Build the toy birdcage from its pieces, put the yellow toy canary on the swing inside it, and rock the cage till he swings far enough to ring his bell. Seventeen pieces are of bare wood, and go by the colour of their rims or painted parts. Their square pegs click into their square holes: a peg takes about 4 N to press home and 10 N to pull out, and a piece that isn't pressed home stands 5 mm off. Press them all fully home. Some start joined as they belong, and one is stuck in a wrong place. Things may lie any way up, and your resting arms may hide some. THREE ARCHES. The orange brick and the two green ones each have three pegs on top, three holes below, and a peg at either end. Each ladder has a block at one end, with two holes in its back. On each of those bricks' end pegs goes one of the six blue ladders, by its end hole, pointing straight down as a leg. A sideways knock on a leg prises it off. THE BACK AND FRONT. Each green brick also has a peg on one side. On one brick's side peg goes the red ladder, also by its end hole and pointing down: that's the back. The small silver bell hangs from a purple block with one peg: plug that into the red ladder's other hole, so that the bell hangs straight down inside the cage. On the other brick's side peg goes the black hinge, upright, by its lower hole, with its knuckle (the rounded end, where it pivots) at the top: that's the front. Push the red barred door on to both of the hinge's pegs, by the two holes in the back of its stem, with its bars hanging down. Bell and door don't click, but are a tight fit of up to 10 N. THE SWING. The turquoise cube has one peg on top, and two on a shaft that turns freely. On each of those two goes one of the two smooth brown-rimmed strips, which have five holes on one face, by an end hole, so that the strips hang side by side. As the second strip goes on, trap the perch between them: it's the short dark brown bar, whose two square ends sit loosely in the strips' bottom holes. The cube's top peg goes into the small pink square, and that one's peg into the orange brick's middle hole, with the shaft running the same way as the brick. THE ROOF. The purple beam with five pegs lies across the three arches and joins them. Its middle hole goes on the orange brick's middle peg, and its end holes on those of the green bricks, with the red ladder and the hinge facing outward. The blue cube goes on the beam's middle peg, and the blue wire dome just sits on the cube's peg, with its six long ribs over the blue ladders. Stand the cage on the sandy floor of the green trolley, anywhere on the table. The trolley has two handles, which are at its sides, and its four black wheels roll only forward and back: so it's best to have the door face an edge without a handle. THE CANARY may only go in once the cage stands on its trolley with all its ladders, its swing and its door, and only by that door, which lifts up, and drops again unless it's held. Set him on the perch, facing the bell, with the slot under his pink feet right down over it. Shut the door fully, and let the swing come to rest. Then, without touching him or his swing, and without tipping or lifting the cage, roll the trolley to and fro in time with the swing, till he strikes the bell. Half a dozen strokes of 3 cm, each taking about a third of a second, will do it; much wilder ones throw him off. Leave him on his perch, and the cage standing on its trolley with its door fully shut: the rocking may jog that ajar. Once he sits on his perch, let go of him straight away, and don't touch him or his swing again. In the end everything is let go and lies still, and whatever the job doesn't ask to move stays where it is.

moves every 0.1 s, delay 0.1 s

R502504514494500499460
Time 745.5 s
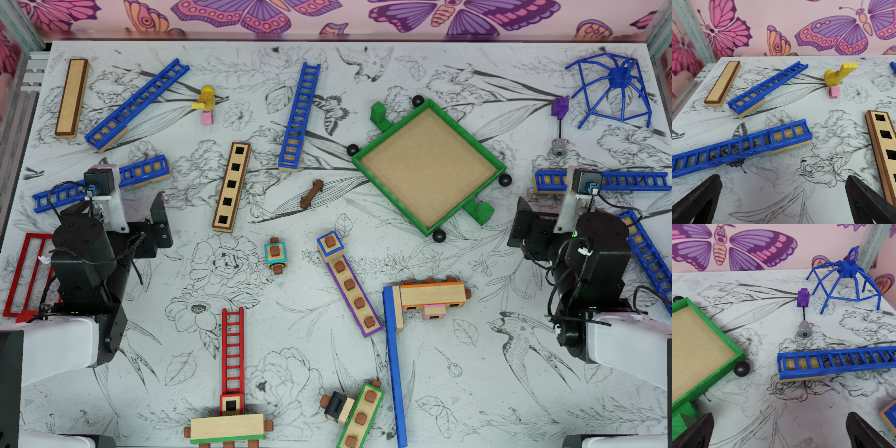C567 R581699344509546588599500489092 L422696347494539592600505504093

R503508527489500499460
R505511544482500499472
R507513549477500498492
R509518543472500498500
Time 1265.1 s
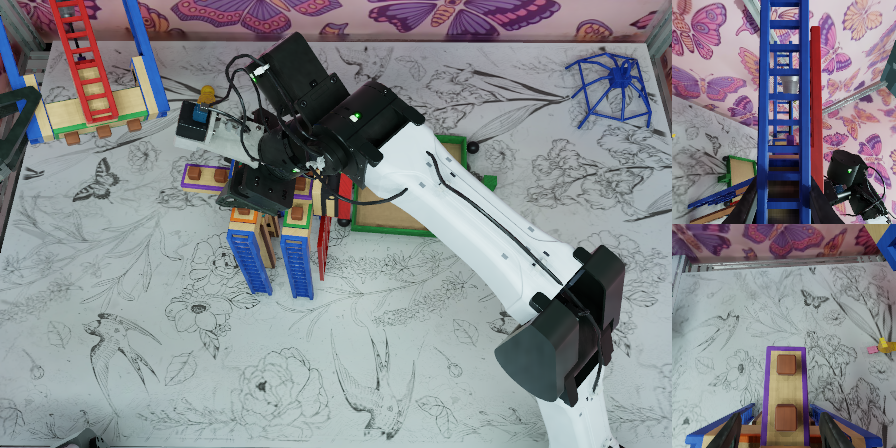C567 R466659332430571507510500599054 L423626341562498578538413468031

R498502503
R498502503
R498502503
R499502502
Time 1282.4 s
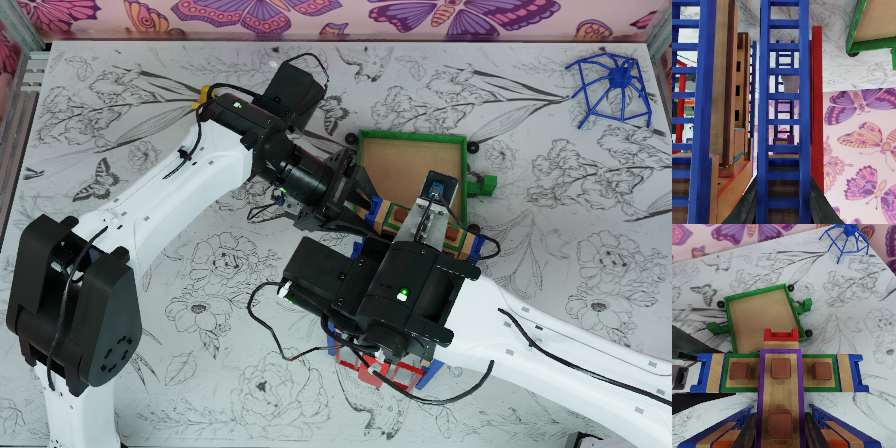C567 R523660311527571565593500462031 L514673323580551468537500593031

R496529480482499501490
R495529480482499501490
R497521486487499500490
R498513492492499500490
R500505497497500499490
R501497502502500499490
R500498502
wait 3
L500499500500500500524
L500499500500500500524
L499500500500500500517
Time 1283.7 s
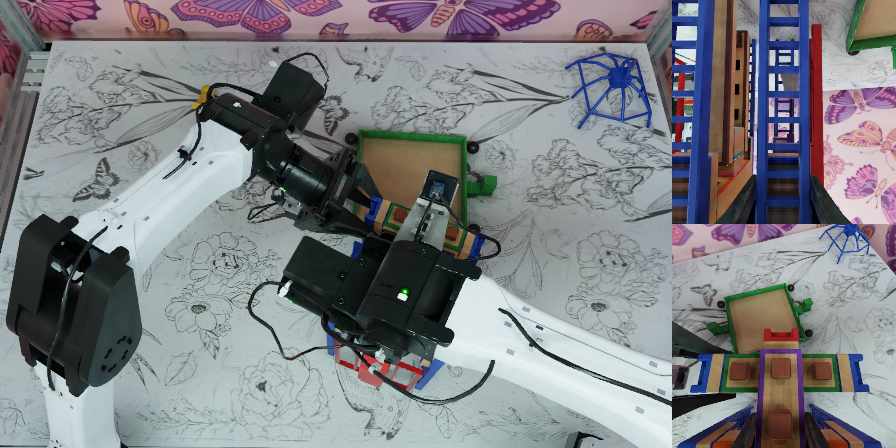C567 R523660311526571565593500462031 L514672324581550468537500593045

L498504500
L497505499
L497505500
L497505500
L498505499
L498505499
L498505499
L498505500
L499504499
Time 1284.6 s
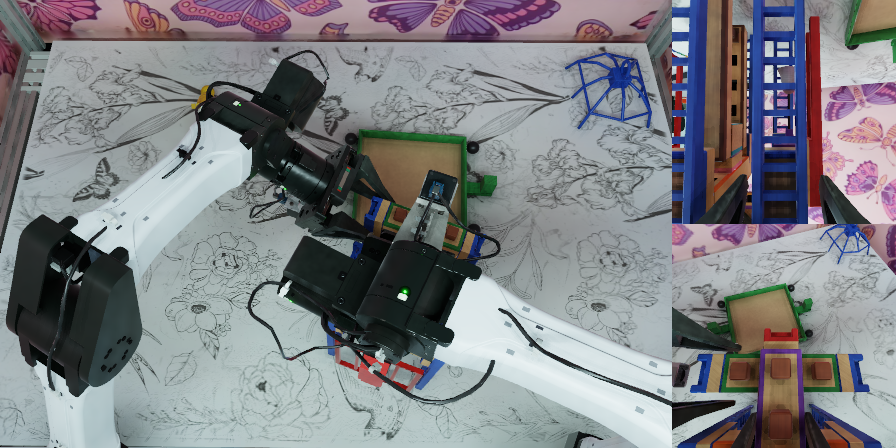C567 R523660312526571565593500463031 L515672324581549468537499593054

L499504499
L499503499
hold
hold
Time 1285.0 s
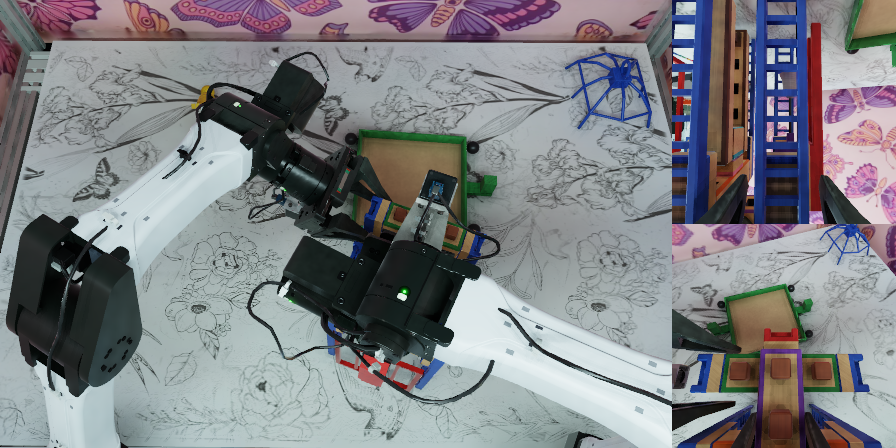C567 R523660312527571566593500463031 L514673324581550468537500593054

hold
L498499501
L495497502
L492495503
L491492504
L489489507
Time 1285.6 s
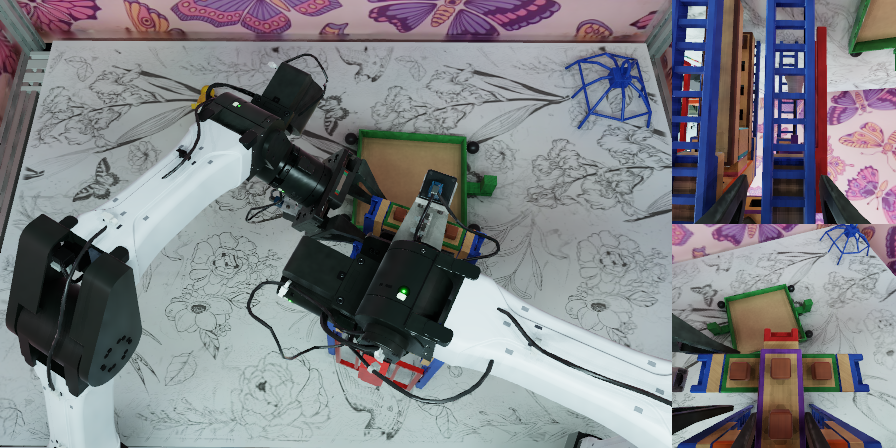C567 R523660312527571566593500463031 L513673323580550467537501593054

L488486509
L487485509
L486486508
L490491505
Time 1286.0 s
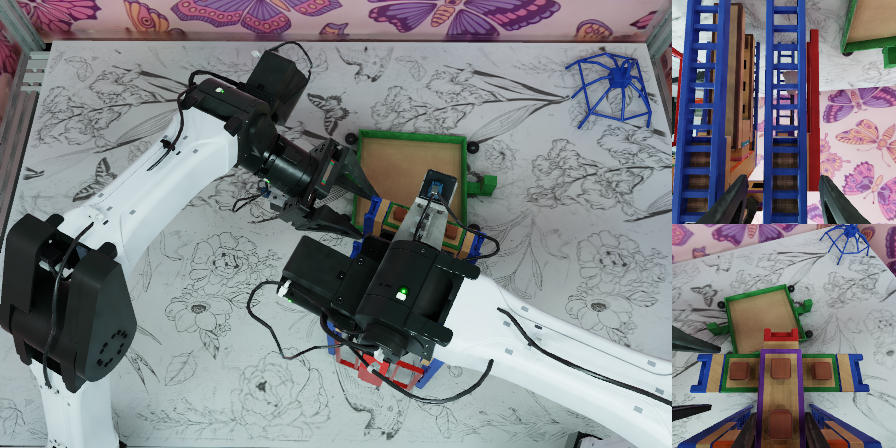C567 R523659312527571566593500463031 L509670325580551469536500593054

R501497500 L491494504
R500495499 L493495503
R500494499 L493494504
R500494499 L494494505
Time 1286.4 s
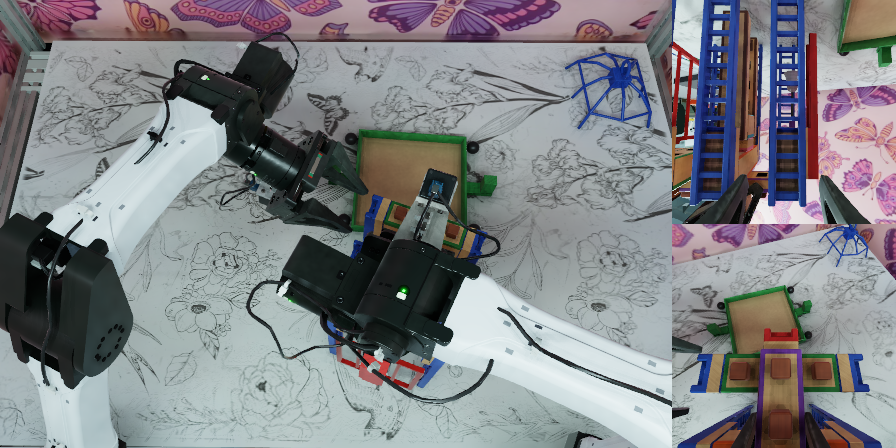C567 R523659312527570566593499463031 L505668326580551469537500593054

R501494500 L494494505
R501494499 L494494505
R501494499 L494494505
R500495499 L495494504
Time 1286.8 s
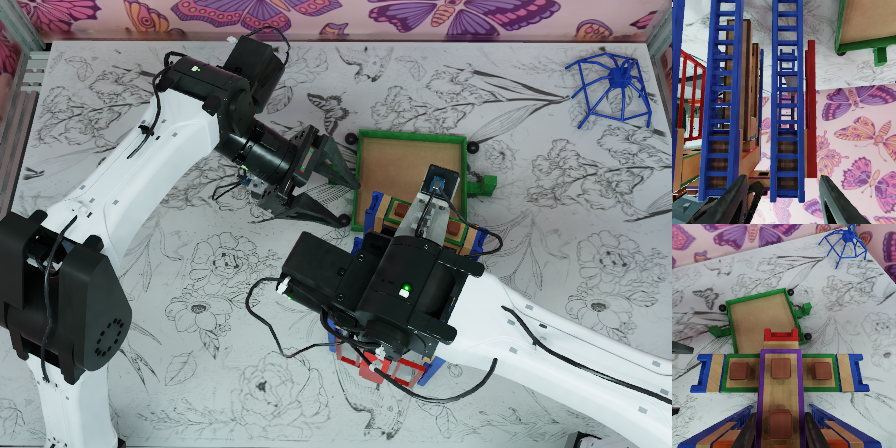C567 R523657312527570566593500463031 L503666328580552469537499593054

R500497499 L498496503
L500497502
L501498502
L502498503
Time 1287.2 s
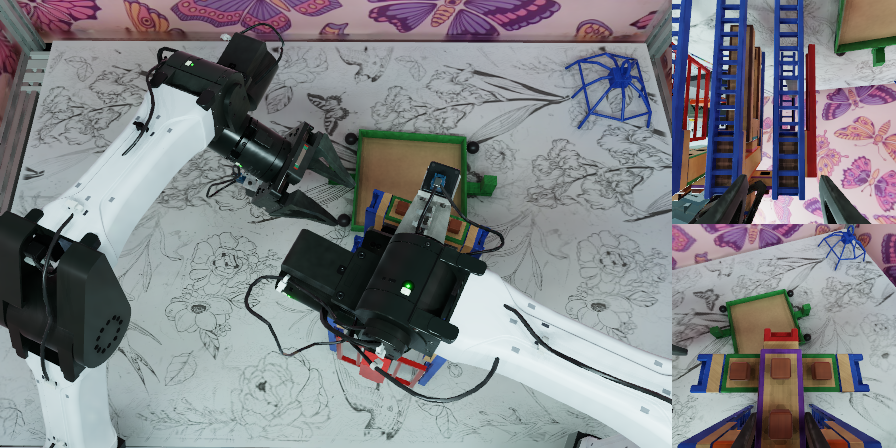C567 R523656312527570566593499463031 L502666328579552468537499593054

L502498503
L502498503
L501498502
L501498501
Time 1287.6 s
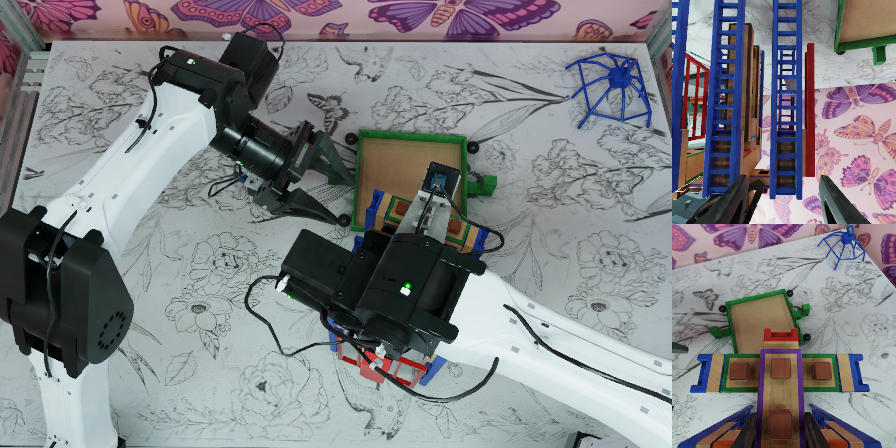C567 R523656312527570566593499463031 L502666328580550468537500593054

hold
hold
hold
hold
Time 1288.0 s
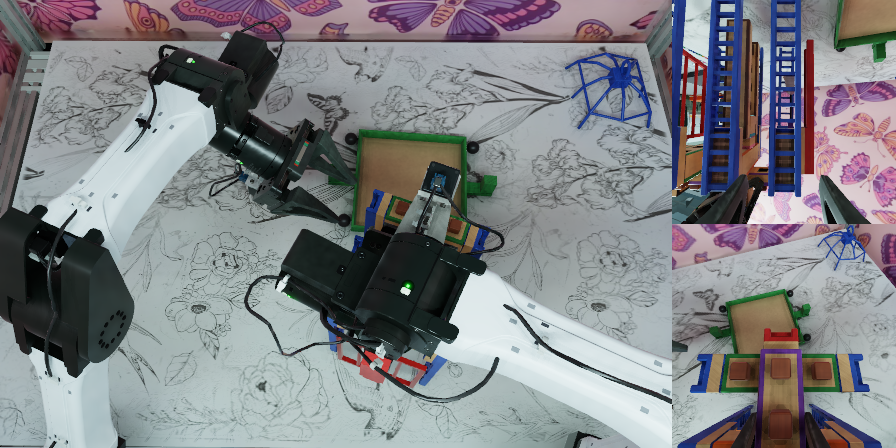C567 R523656312527570566593499463031 L502665328581549468537500593054

R501487500 L490498507500497500500
R503474501500500500490 L480496515500495500500
R504470519499498500490 L468497524500491500500
R505475536499495498490 L462498529500488500500
R508489555498493496490 L464501525499489500500
